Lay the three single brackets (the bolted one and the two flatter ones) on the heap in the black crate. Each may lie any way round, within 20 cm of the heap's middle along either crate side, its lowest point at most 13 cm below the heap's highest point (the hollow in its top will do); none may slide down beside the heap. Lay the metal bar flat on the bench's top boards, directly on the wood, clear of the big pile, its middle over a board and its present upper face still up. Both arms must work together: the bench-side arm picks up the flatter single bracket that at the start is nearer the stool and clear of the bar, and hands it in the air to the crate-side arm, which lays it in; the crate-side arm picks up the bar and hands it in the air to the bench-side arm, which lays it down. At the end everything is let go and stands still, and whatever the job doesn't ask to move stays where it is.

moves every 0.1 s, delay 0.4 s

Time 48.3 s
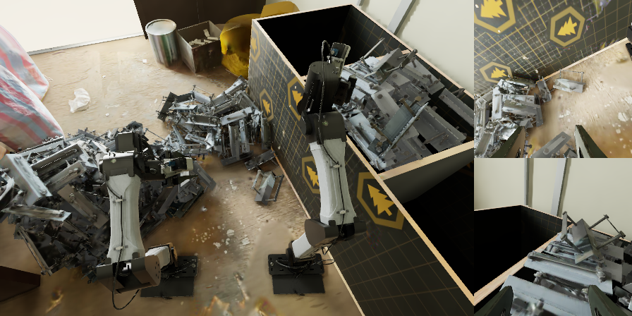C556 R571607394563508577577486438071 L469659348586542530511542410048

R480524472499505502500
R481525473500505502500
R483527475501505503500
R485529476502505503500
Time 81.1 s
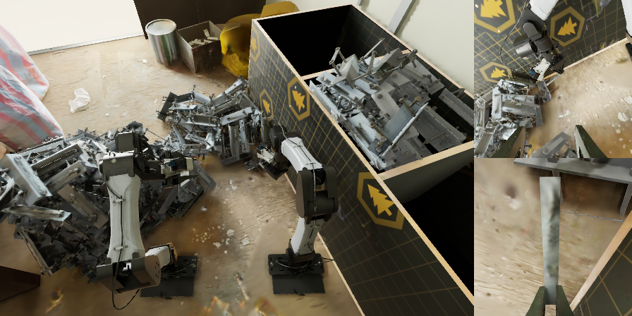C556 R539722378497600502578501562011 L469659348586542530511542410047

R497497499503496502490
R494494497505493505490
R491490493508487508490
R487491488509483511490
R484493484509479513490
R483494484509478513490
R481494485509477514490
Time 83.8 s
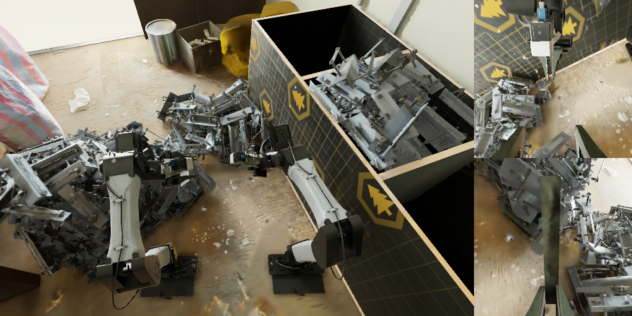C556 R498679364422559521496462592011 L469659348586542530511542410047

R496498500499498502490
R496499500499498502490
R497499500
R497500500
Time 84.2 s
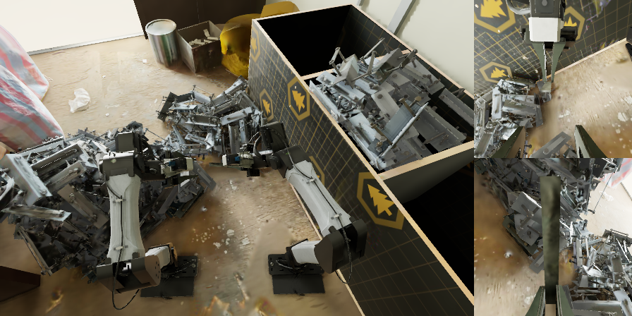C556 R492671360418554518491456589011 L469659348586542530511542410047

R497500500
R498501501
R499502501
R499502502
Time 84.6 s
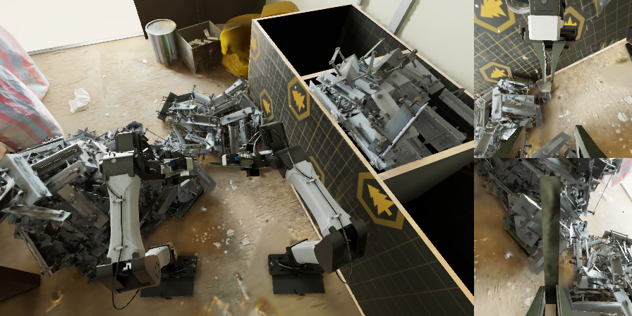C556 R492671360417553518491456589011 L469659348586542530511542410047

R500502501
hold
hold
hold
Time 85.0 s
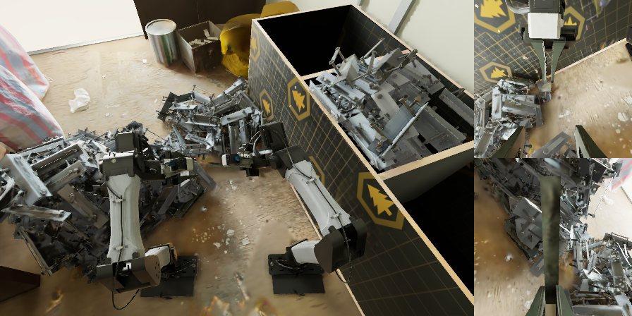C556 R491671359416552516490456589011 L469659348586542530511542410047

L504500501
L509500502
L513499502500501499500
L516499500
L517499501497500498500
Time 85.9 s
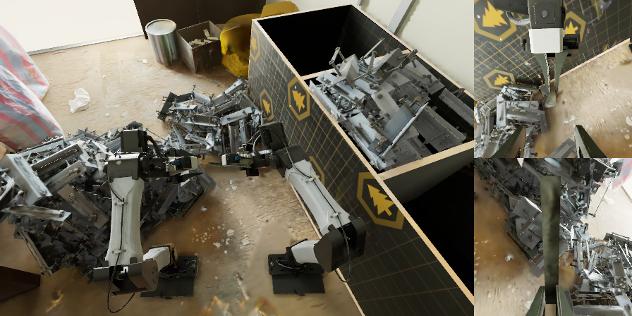C556 R491671359416552516490456589011 L473657350587539529508547412047

L507507502495497500500
L506507502496497501500
L506507502498498501500
L506507502498498501500
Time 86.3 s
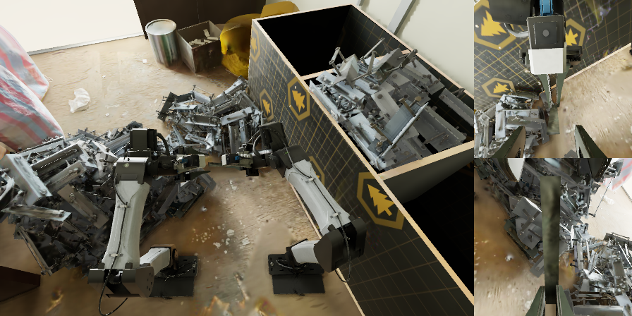C556 R491671359416552516490456589011 L479656351589538527507547412047

L506507502498498501500
L506506502498498501500
L503505502499497501500
L501504501
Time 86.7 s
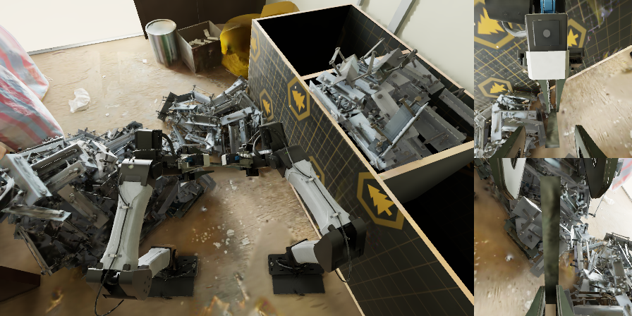C556 R491671359416552516490456589011 L481658351589538527508545411047

L500503500
L500503500
L500503501500499501460
L500503501500499501460
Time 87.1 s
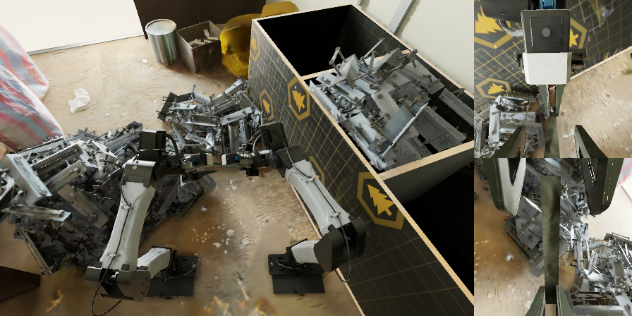C556 R491671359416552516490456589011 L483659352588538527508544411047

L500502500500499501476
L500502500500499501489
L500502501500499501490
L500502501499500501490
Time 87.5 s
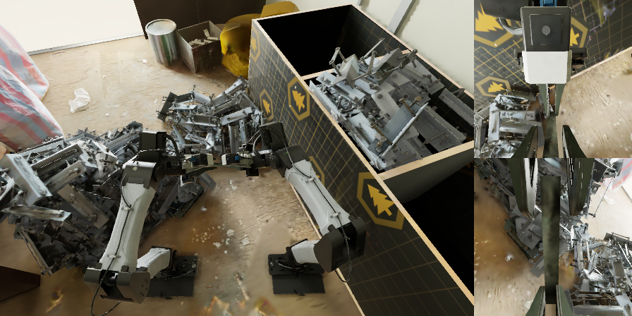C556 R491671359416552516490456589011 L483659352588538528509544411018

hold
hold
hold
hold
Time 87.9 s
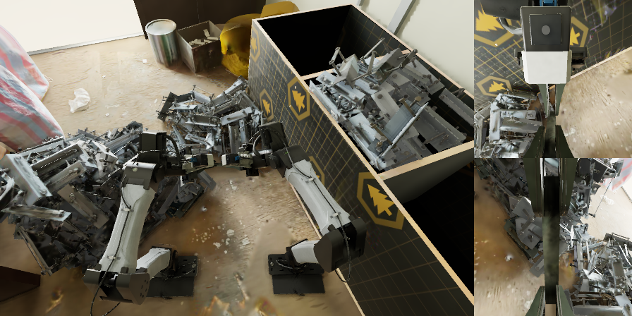C556 R491671359416552516490456589011 L483659352588538529510544411011

R500500500500501500523 L500501501500500500507
R500500500500501500523
R500500500499500500518
L500498499
L500497498
L500497498
R506495498 L493494496
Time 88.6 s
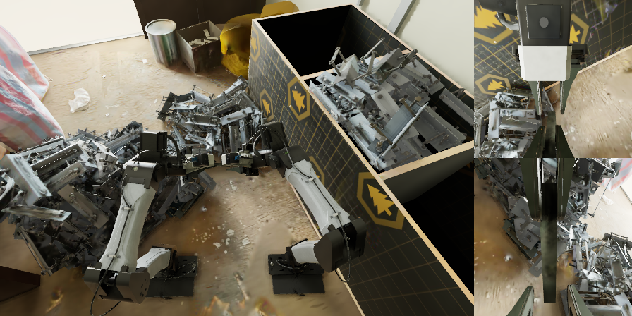C556 R491671360416552517491456589033 L483660352587540529510544411011

R512489497 L486491493
R517478497 L479480496504499498500
R520470498505498502500 L476468502509497496500
R517471498506497503500 L474461507511494495500
R513474498507497503500 L473459507511492494500
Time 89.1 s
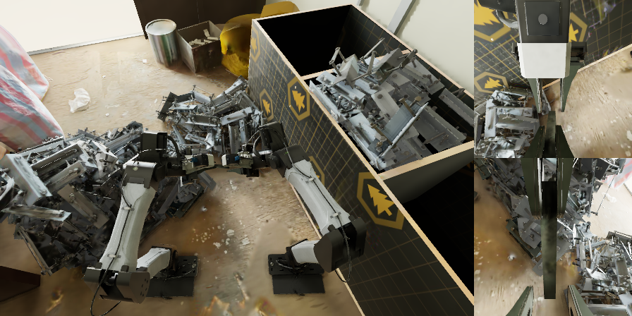C556 R492672358418555515490461591033 L481662351587542527510538408011

R511477497506497503500 L472458508510491493500
R507483497505497503500 L472457506510490493500
R503487498505497503500 L472458504510490493500
R500491498503497502500 L472458502510489493500
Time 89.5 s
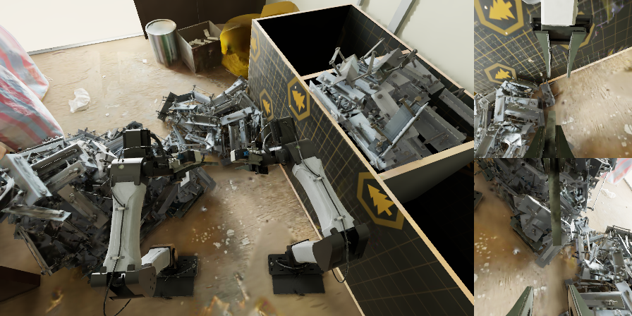C556 R499665358418554516492460591033 L471654352584538537520542412012

R500492498503497502500 L482468500508494495500
R500492499503498502500 L482468498507493495500
R499493500503498502500 L477466498507491495500
R499494500 L473462498509488495500
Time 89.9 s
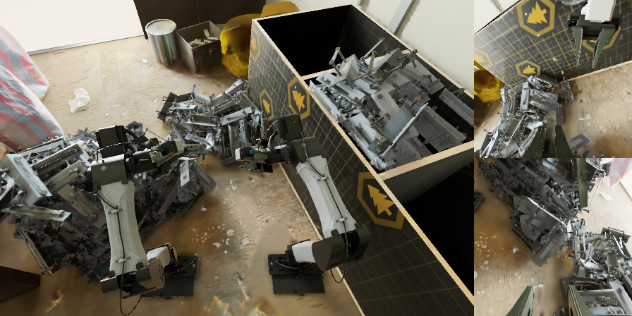C556 R501663358417554516491459591033 L461643355579530553536548420012

R500496500 L473461495510487495500
R500498500 L472461493509487495500
L476462491508488495500
L476463489509488496500
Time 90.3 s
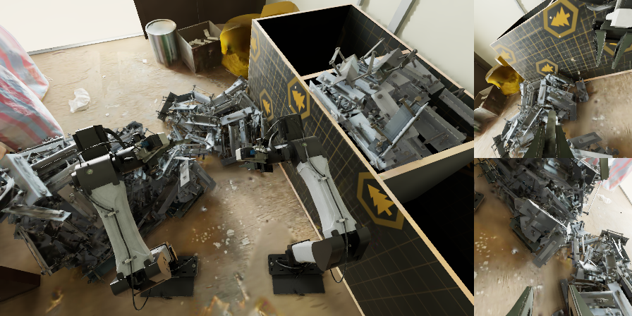C556 R501661357416552516490457590033 L452634355573524564547551428012

L473466490508486495500
L479472491507489496500
L479475490505489495500
L475475488505486495500
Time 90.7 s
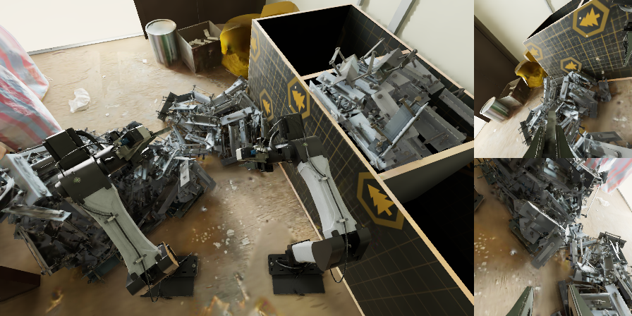C556 R501660357416551516490456589033 L443625354562517576559554440012

L468478488505484496500
L467485489503483494500
L465490489502483494500
L464495488500483490500
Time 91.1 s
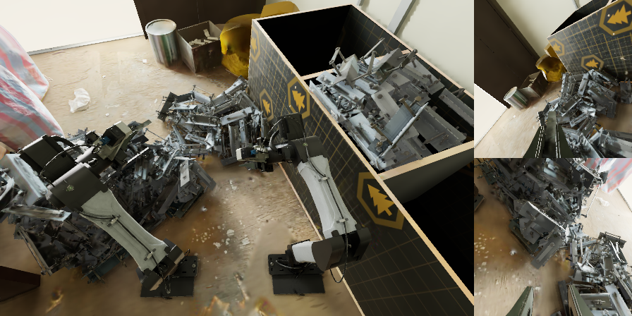C556 R501660357416551516490456589033 L433618353548510587569556455012

L461498487500483490500
L460500487501482491500
L461502486501482492500
L462503485500481490500
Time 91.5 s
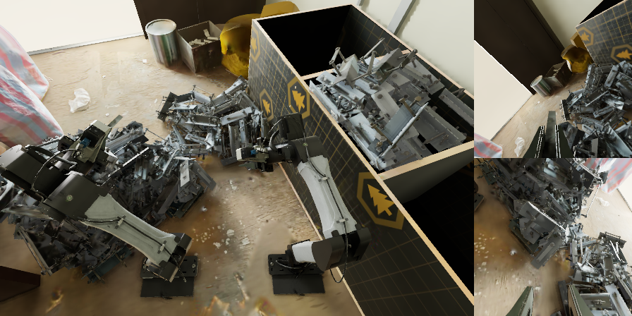C556 R501660357416551516490456589033 L420613349528505596576559474012

L460504485501480491500
L456505485502478494500
L454507485502478492500
L453506484503477492500
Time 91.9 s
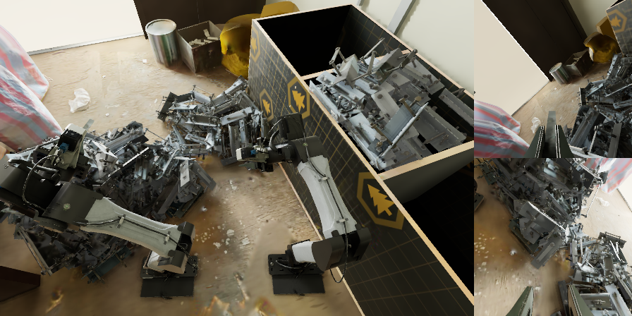C556 R501660357416551516490456589033 L406613345509503600581558491012

L452505483504477493500
L450505483505477492500
L450504482506477492500
L448504482507478491500
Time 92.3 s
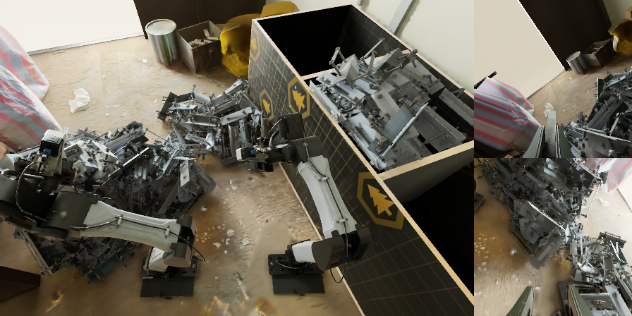C556 R501660357416551516490456589033 L394615341490501600582556508012

L447504481508478490500
L446504480508478490500
L447504478509478490500
L447503477509479491500
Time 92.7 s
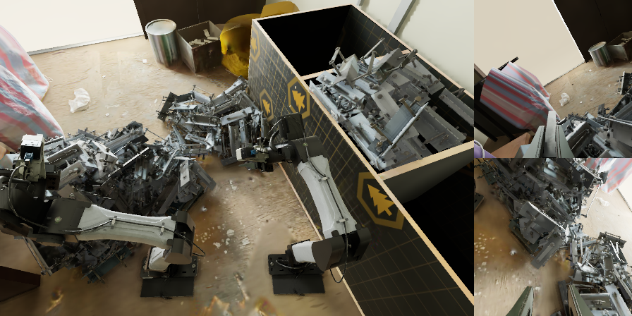C556 R501660357416551516490456589033 L381616337471497596580554525012

L448504477509479490500
L448505477508480490500
L449504476508480491500
L450500475508480492500
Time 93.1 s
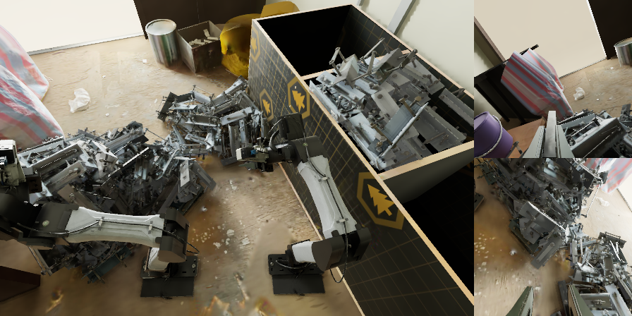C556 R501660357416551516490456589033 L365617332453494588577545545012

L453497475508480493500
L455494475507480495500
L456494474507481495500
L455495473506481495500
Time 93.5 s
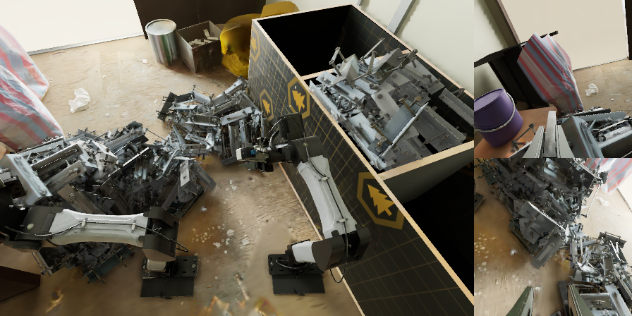C556 R501660357416551516490456589033 L352622328441495581575533557012

L456498473506481495500
L457500473506481495500
L458504472506481494500
L458505472505481493500
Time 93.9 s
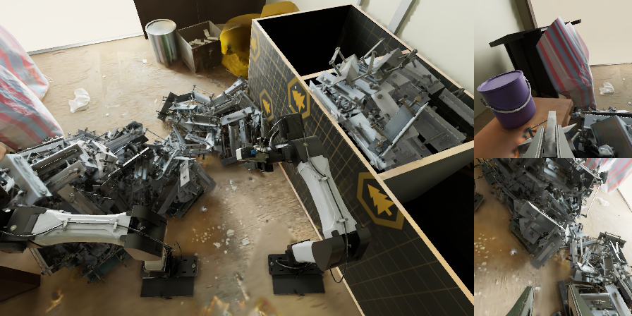C556 R501660357416551516490456589033 L336626323428498569567522571012

L459507472505482493500
L460507472504482494500
L461509472504482493500
L462511472503482493500
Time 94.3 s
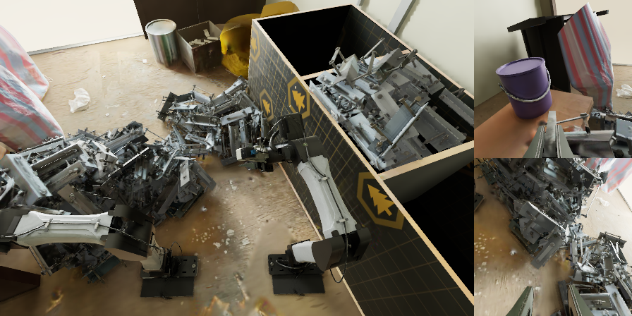C556 R501660357416551516490456589033 L325630319420502559559514579012

L464512472502482493500
L466514472502482493500
L471515474501483492500
L476517475500484491500
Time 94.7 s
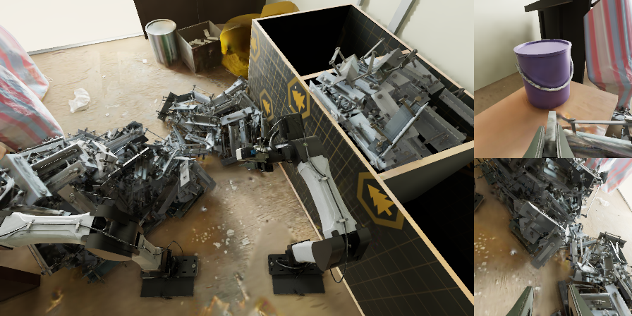C556 R501660357416551516490456589033 L312637314413511548549506587012

L488513480498488491500
L498509484496492491500
L504504487496494492500
L504509488495495490500
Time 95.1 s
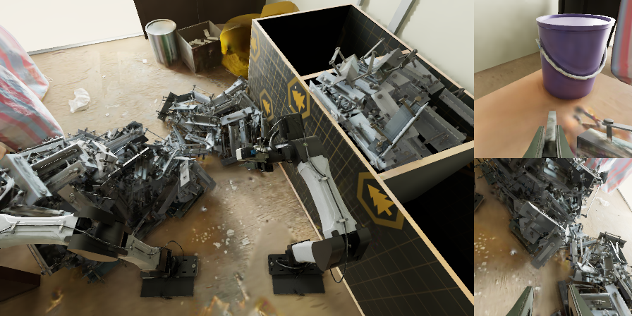C556 R501660357416551516490456589033 L303647308409523536537500593012

L504514488494496489500
L503516488494497489500
L502519488494497489500
L502520488494497489500
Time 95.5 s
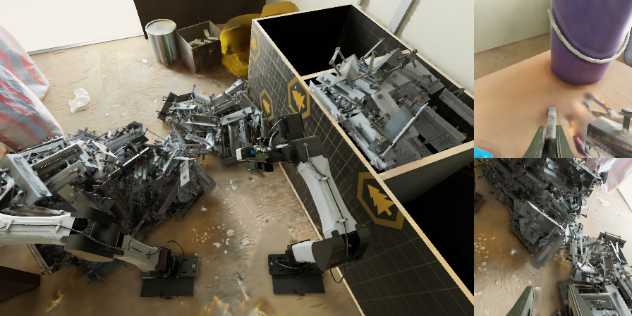C556 R501660357416551516490456589033 L305652306412538530531497595012

L502521488494497489500
L502521488494497489500
L500516488494497492500
L499515488495497493500
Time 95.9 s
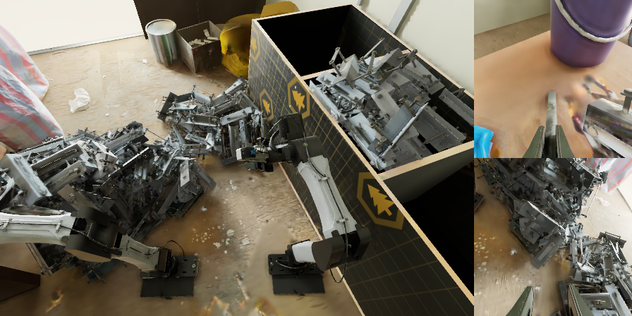C556 R501660357416551516490456589033 L308656305418550528531497595012

L499515488495497493500
L499516488495497493500
L498514489495497494500
L499514488495497494500
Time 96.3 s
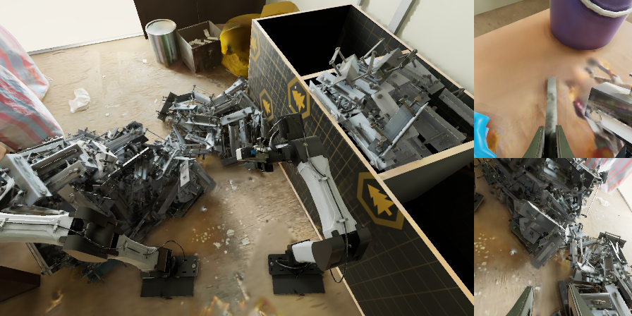C556 R501660357416551516490456589033 L310660304423557527531497595012

L499515488495496493500
L500516488495496493500
L498514489496496495500
L497511489496497496500
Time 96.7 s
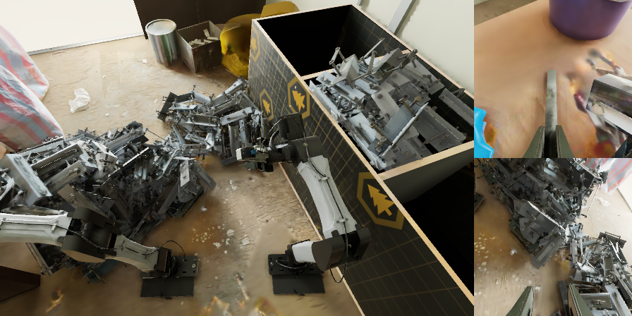C556 R501660357416551516490456589033 L311662304426562527531497595012

L497510489496497497500
L496510489496497497500
L496510490496496497500
L496510490497496497500
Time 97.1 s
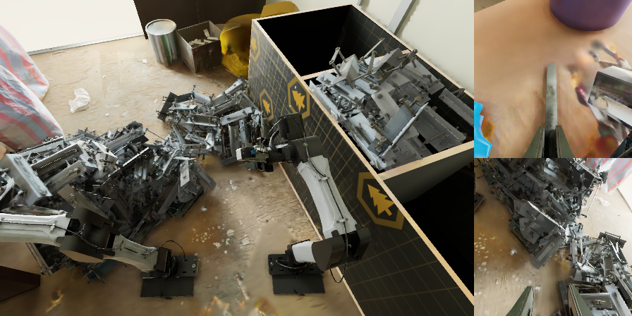C556 R501660357416551516490456589033 L312663304429565526531497595012

L496509490497496498500
L496508490497496498500
L497507491498497499500
L498504493
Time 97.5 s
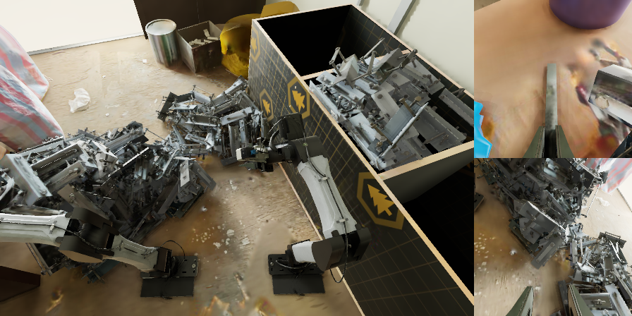C556 R501660357416551516490456589033 L312664304429566526531497595012

L500500496
L500498499
L501497503
L501497503
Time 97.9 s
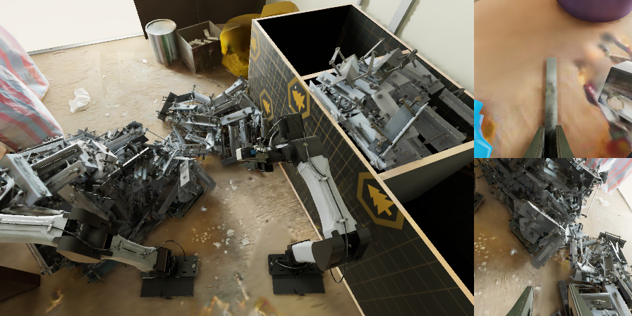C556 R501660357416551516490456589033 L311666302430568522529499596012

L501497503
L502497503
L502496504
L502496503
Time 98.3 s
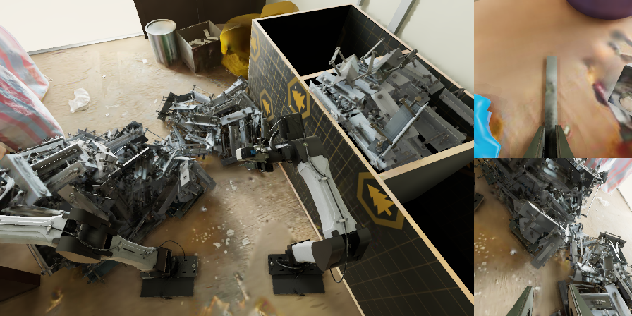C556 R501660357416551516490456589033 L311667300430569520527500596012

L502496503
L502496503
L502496503501501500519
L502496503501501500519
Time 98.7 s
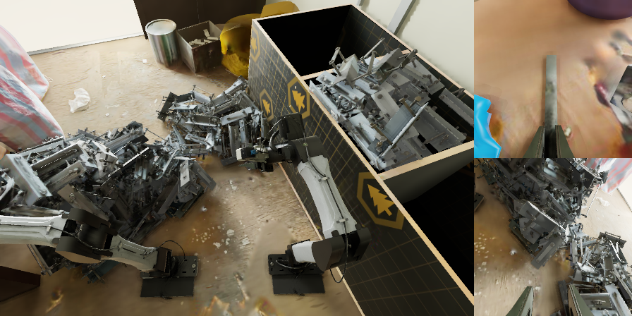C556 R501660357416551516490456589033 L311667300430569520527500596012

L502496502500501500510
L501497501
L501496501
L501496501
L503485500501500503500
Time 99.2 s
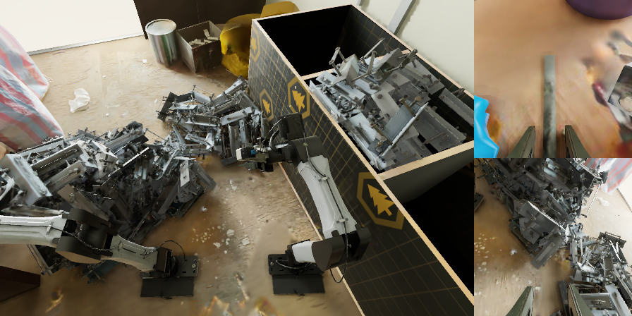C556 R501660357416551516490456589033 L311667301430568521528499596030

L503473499501500507500
L505458499502500511500
L508446498503500514500
L511438499504500515500
L512437499504500515500
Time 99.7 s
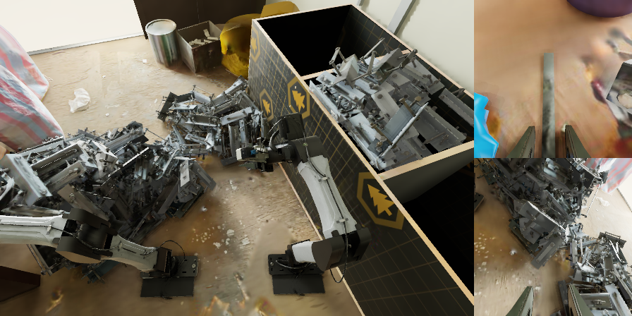C556 R501660357416551516490456589033 L312666301431569521528499596030

L509455501504500511500
L506473501503500507500
L503486502503500504500
L501490501502500503500
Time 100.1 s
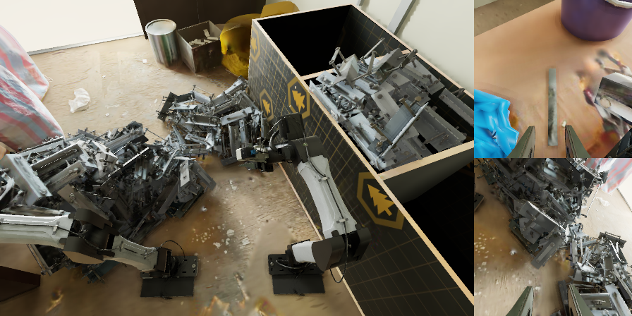C556 R501660357416551516490456589033 L313652299423560522528501596030

L501490501502500503500
L501490501502500503500
L501490501501500503500
L501491500
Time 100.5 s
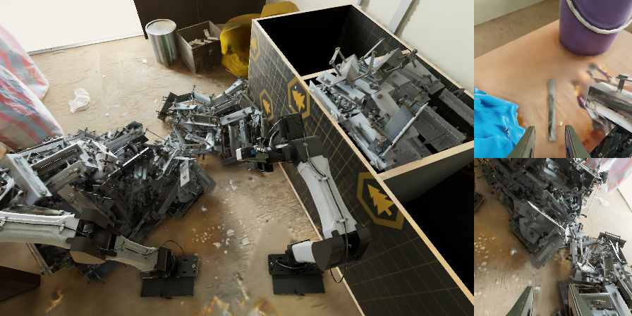C556 R501660357416551516490456589033 L314648300421557523528500596030

L502492500
L501493500
L501496500
hold
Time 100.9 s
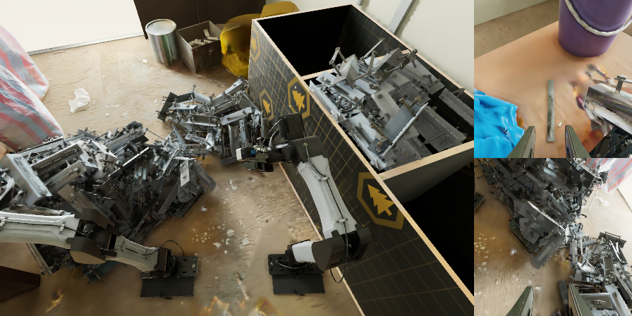C556 R501660357416551516490456589033 L314648300421556524528499596030

L499502500
L499502500
L499502500
L499502500
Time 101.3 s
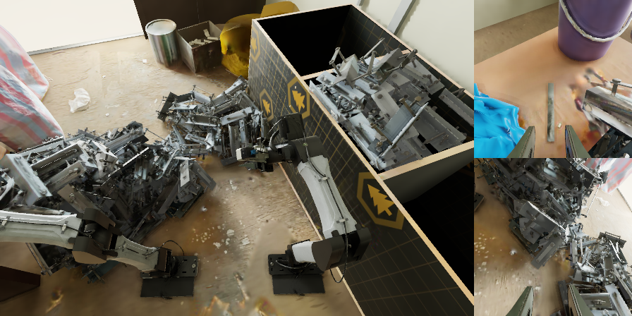C556 R501660357416551516490456589033 L315645300419554524528500596030

L499502500
L499502500
L499502500
L499502500
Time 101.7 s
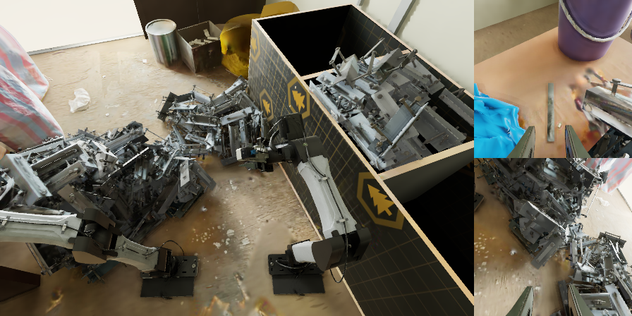C556 R501660357416551516490456589033 L315645300419554524528500596030

L499502500
L499502500
L500502500
L500502500
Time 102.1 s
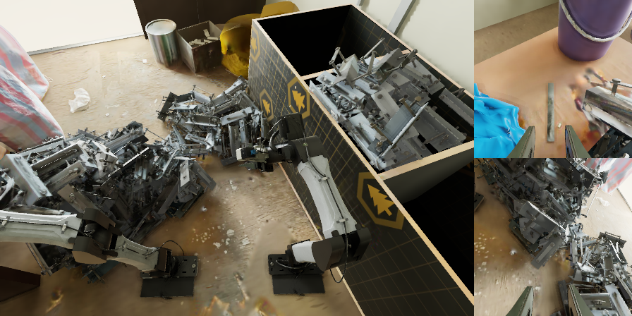C556 R501660357416551516490456589033 L315645300419554524528500596030

L499502500
hold
hold
L500502500
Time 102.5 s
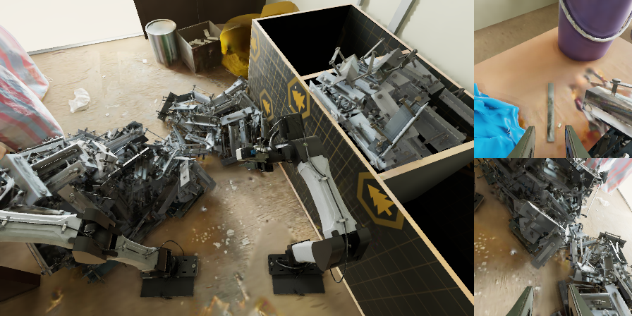C556 R501660357416551516490456589033 L315645300419554524528500596030

done
